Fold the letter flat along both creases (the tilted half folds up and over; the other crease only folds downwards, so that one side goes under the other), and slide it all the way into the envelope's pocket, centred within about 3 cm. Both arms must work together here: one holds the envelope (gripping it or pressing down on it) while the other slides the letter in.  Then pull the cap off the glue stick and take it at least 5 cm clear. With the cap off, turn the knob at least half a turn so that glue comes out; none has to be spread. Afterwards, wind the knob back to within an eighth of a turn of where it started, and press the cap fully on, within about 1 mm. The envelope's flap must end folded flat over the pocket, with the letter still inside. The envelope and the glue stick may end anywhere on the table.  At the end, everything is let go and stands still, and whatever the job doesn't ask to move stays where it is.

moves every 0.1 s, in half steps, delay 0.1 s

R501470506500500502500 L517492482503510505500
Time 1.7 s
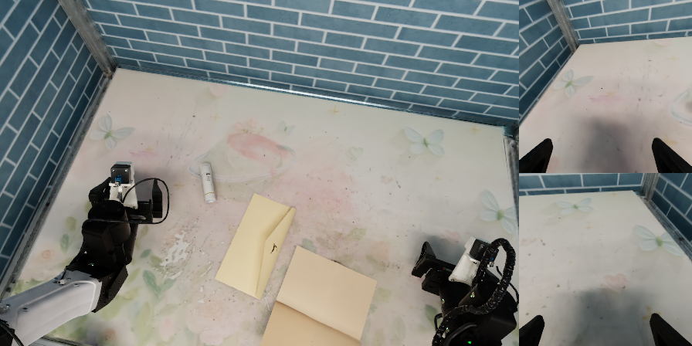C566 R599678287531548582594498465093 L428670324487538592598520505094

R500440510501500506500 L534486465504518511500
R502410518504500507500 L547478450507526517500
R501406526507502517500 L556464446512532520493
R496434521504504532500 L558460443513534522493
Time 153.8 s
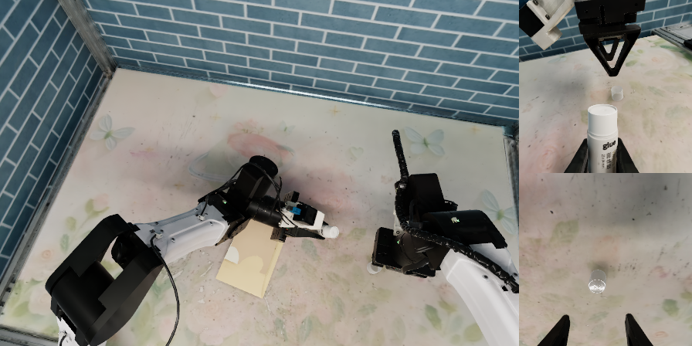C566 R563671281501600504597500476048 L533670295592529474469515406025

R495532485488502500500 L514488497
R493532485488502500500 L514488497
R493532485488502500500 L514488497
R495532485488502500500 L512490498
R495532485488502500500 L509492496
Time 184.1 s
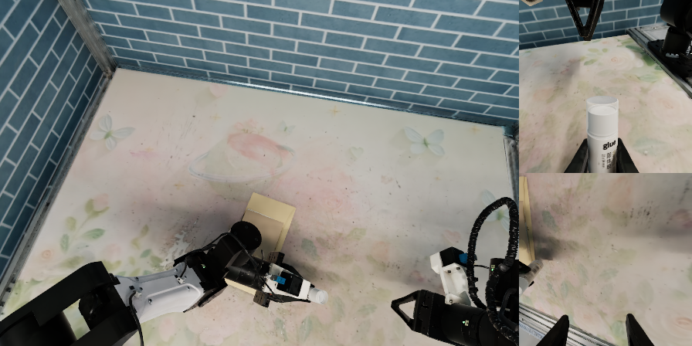C566 R568664258461589524587544479050 L524674266590533472468508406025

R539460513514486509500 L508456511516498509490
R536460509514484509500 L505464507515498513490
R542460508514486509500 L505472503516500519490
R559458511513490512500 L507470505516500521490
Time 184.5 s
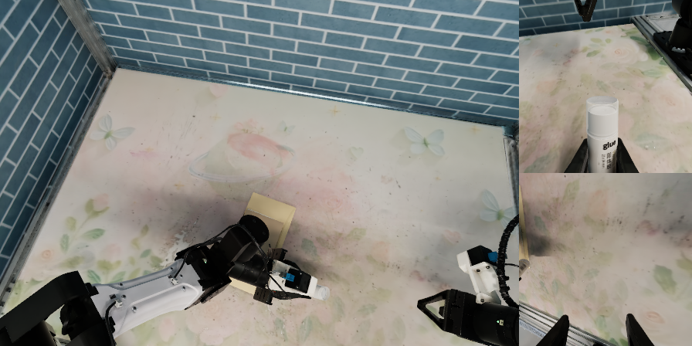C566 R577662258460589523588544481050 L524673267587543475469506405025

R543462512514490509500 L507462507517500513490
R510466510514488509500 L503464505516498521490
R487468509512488510500 L503468505516498529490
R482468512512492510500 L505468505518498537490
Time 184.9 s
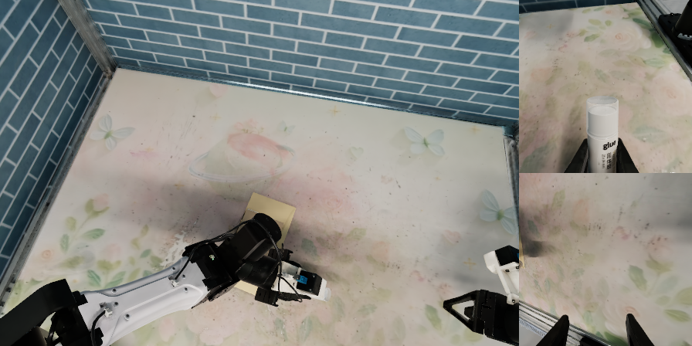C566 R586661258460589523588544482050 L524674267580556477470504405025

R485468515512494510500 L503470505518498541490
R485470517512496510500 L495486503518496547490
R487470517514496509500 L488502502517494552490
R487472519514496509500 L484520501513494556490
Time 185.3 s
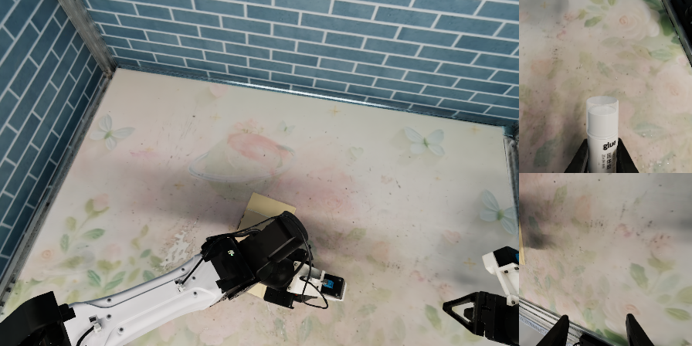C566 R586661257460589522588544483050 L527670267565574484471505404025

R487470519514496509500 L482532502512494559490
R486470519512496510500 L480534504511494555490
R487472519512498510500 L480528504509494547490
R487472519512498510500 L482522504508494539490
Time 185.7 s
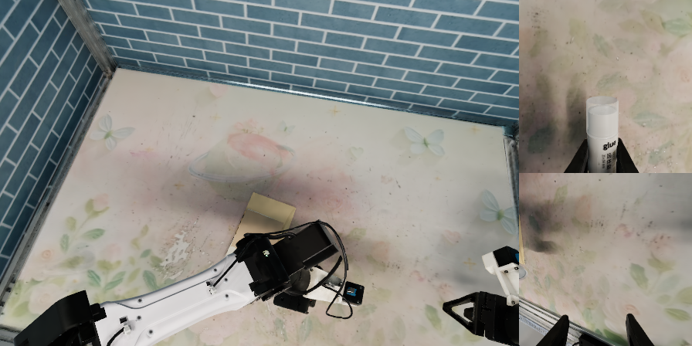C566 R586661257460589522588544483050 L526675266545589488472501404025

R487472519512498510500 L485508505507496525490
R487472519512498510500 L491502506506496521490
R487472519512498510500 L495500505506496519490
R487472519512498510500 L501502506506496519490
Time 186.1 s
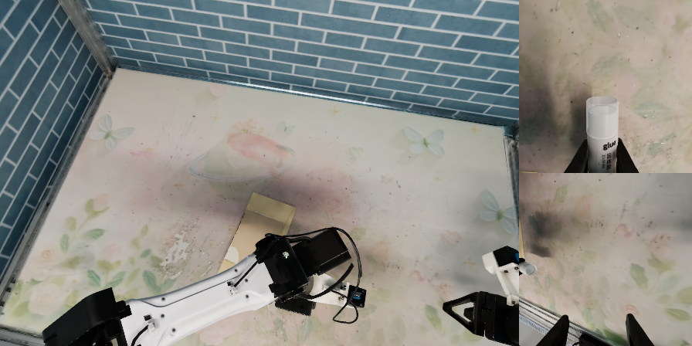C566 R586661257459589522588544483050 L524679267529595491474499404025

R487470519512498510500 L500506502506496521490
R487474515512498508500 L496506501506496519490
R488482511507498507500 L496498501505498513490
R489488506505498507500 L496492501504498507490
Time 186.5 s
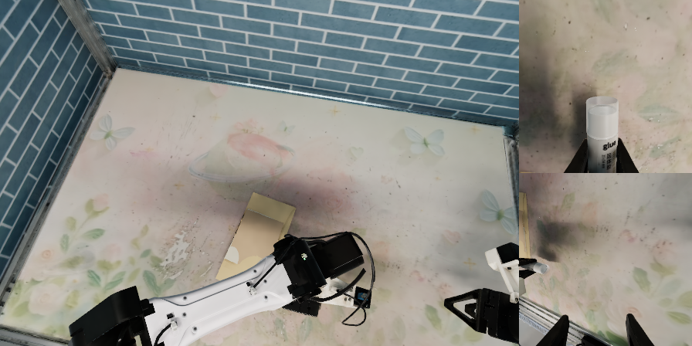C566 R585659259458587525587546485050 L524682266520598493475498403025

R491490506505498505500 L499486504
R491490506507498505500 L503486504
R491490506505498505500 L505486503
R491490506505498505500 L507486503
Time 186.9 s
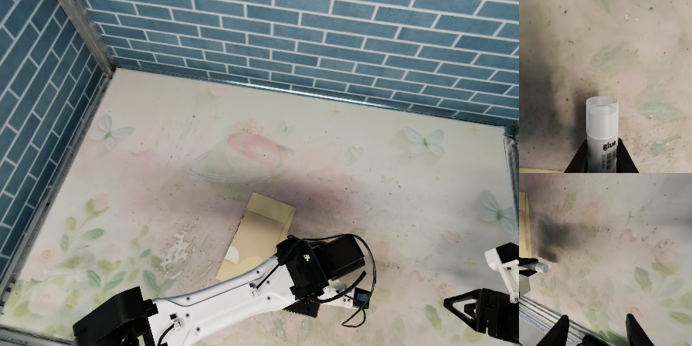C566 R585658259457587525587547485050 L523682266518598494476498403025

R493490505505498505500 L507486503
R493490505505498505500 L507486503
R493490505505498503500 L507486503
R493490505505498503500 L507486503
R493490505505500503500 L507486503
R493490505505500503500 L507488503
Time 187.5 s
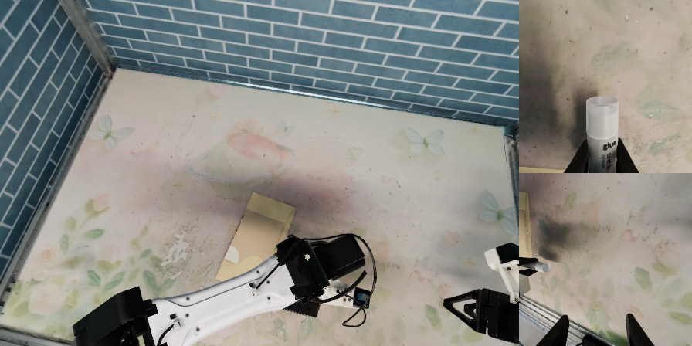C566 R585658259457587525587547485050 L523682267518598494476498403025

R493490505505498503500 L504492501
R493490505505498503500 L504492501
R493490505505500503500 L504492501
R493490505505500503500 L504492501
R493490505505500503500 L504492501
R493490505505498503500 L502494502
R493490505505498503500 L502496500
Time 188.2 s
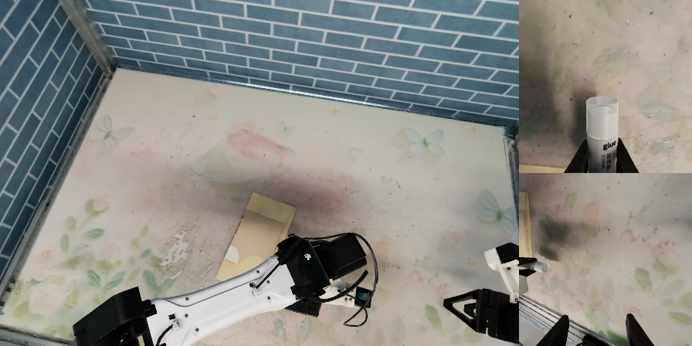C566 R585658259457587525587547485050 L524681267518598494476499403025

R493490505505498503500
R493490505505498503500
R493490505505500503500
R495490505
R495492505
R495492505
R495492505 L500508500
R495492505 L500518500
R495492505 L500528500
R495492505 L498536500
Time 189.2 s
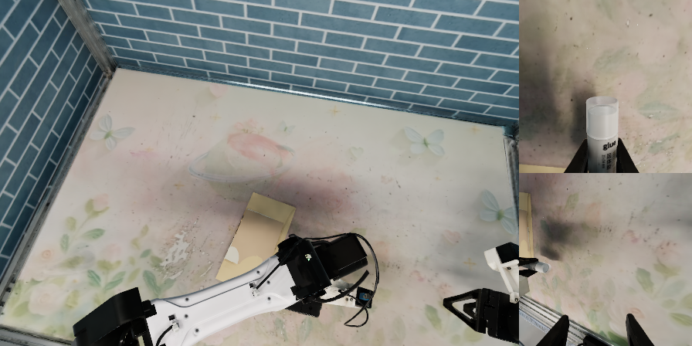C566 R585658259456586526587548486050 L524681267519598495476499403025

R496492503 L496542499
R498494502 L496540499
R498494502 L496536499
R498494502 L498532498
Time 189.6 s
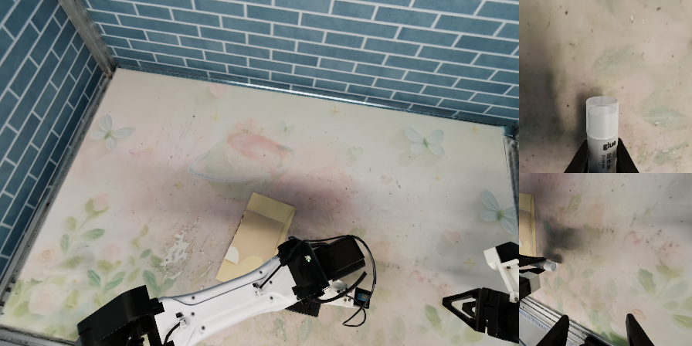C566 R584658259456586526586549486050 L524685267518598495476499403025

R500496502 L496532499
R500496502 L496532499
R500494500 L496528499
R500496500 L496522499
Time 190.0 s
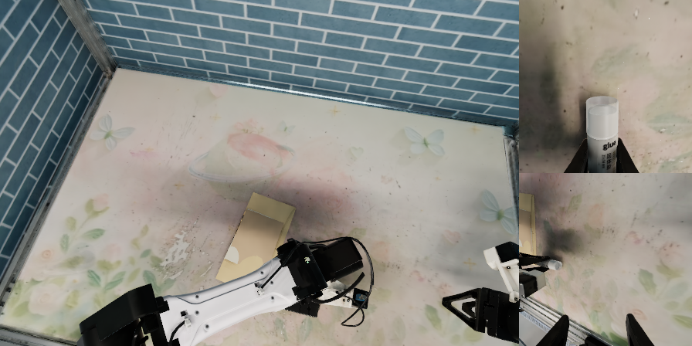C566 R584658259456586526586549486050 L524688267519598495476499403025

R500496502 L496518499
R500496502 L493518497
R500496502 L493518497
R500496502 L491518498
